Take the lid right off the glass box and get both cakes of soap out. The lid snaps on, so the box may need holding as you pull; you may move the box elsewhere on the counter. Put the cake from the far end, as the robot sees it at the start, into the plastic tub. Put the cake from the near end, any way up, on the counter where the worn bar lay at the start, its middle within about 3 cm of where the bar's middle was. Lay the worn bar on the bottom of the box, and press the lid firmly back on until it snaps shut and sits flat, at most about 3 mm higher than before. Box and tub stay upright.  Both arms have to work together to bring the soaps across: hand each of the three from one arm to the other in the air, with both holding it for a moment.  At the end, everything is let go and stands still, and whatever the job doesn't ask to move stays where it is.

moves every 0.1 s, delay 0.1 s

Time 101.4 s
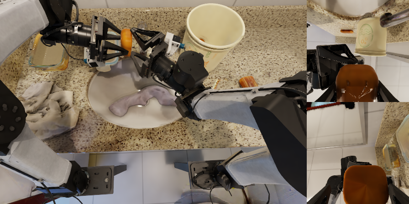C569 R486587331425491566485599496089 L484591331593535507490505599059

R493506505 L502498499
R495507504 L502499499
R497507503 L502499499
R497507503 L501499499
R497507503
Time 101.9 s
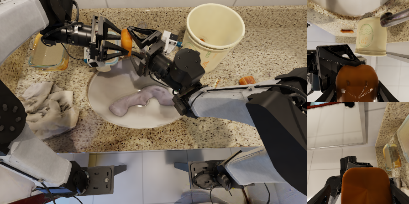C569 R485587332425491565485599496089 L484591330593535507491505599059

R497507502
R498507502
R500505501
R501501501501500499467
R501499500501500500467
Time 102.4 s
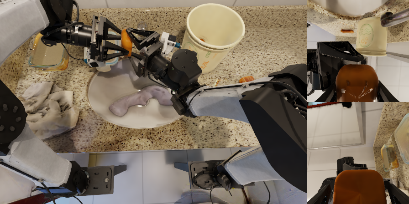C569 R484589332425493566487599496074 L484591330593535507491505599059

R501498500501500501483
R501498500500500501488
R501498500500500501488
R500498500500500501488
R500498500
R500498500
R500498500
R500499500
R500499499
R500498500
R500499499
R500499499 L500499499500500499514
L500499499500500500513
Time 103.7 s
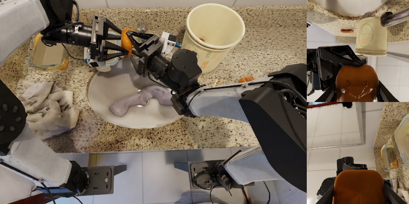C569 R484589332425493566487599496069 L485591330594534507491505599061

L490496499500500500517
L479495499501500502507
R511502497503502492490 L478493499508500504505
R522506494505505485490 L480495501515499504500
R532510490506508478490 L491502500520500505500
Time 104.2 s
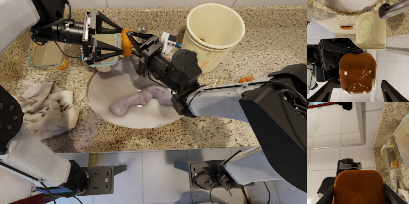C569 R485590331425495566490599497069 L480587330594531510490499600079

R537508488508509474490 L497500500525500506500
R540511487507510472490 L500496504529500506500
R541517486506510470490 L501496508531500507500
R543523485504510468490 L502498511531499507500
R544527484502509467490 L503500512532499507500
